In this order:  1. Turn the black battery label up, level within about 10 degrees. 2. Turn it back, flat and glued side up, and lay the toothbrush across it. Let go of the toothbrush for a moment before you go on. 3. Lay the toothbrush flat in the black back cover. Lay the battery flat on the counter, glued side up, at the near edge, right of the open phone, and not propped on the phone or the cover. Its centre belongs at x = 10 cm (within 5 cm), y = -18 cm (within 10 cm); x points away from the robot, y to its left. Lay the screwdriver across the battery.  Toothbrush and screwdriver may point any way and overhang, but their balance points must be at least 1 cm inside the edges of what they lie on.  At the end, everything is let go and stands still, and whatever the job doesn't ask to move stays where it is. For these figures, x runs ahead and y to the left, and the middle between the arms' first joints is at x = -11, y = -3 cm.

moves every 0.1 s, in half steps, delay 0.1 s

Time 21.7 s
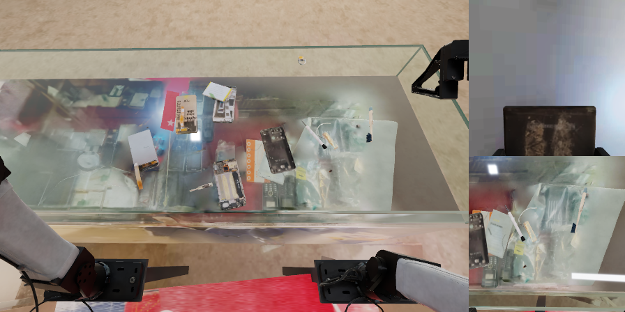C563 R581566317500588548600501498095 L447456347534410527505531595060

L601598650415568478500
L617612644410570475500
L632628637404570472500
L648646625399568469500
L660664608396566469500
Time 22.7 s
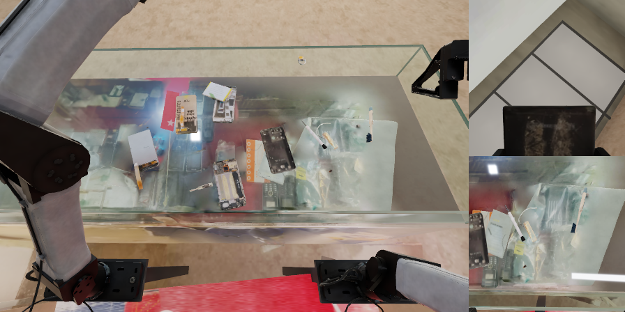C563 R581566317500588548600501498095 L511516383560477576564572472060

L663724462384524479500
L650726438386514482500
L636720419389506488500
L619714399394498494500
L602706385401490499500
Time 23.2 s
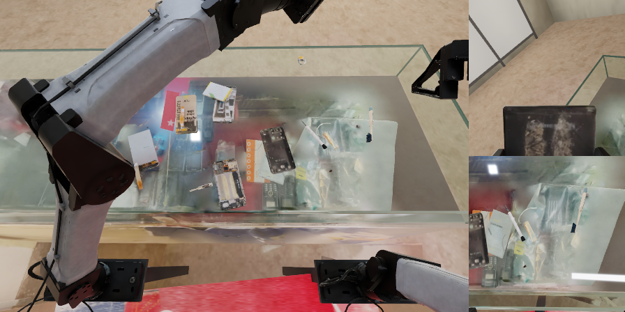C563 R581566317500588548600501498095 L542560367567530568561530426060

L581698374406484505500
L563684368414478511500
L545672366422474514500
L528660367432470519500
L509646370440468523500
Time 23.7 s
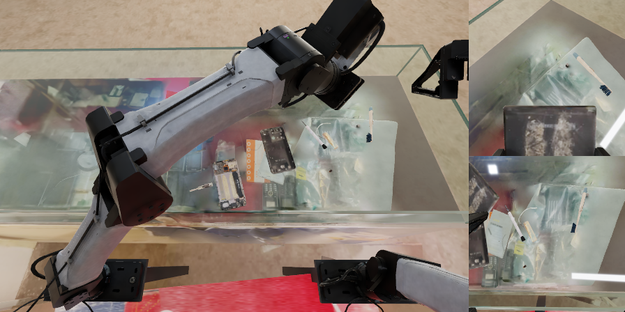C563 R581566317500588548600501498095 L555595337555569547566498425060

L499634379449466526500
L490622387455466528500
L483608398463466527500
L477592409470468526500
L474576422477470522500
